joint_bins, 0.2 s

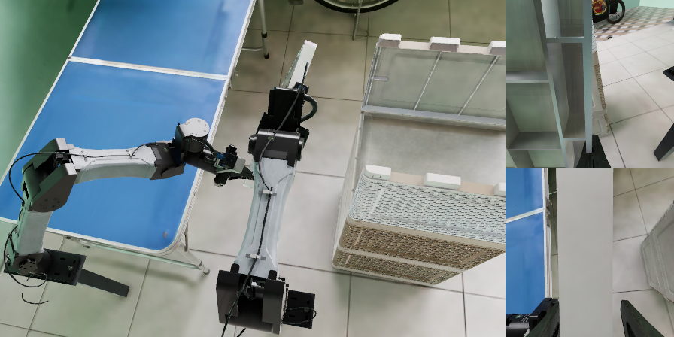R joints -1 76 75 -53 -9 16, 345 -288 237, 59 14 -79, -14 -95 -27, 56. L joints -52 131 90 19 44 29, 277 -233 122, -14 -95 -28, -96 20 -20, 2. Camera -91 -370 976, 41 15 -90, 17 -98 -9

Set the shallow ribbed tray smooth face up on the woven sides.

129 131 127 133 130 129 151 128 128 128 128 128 128 0
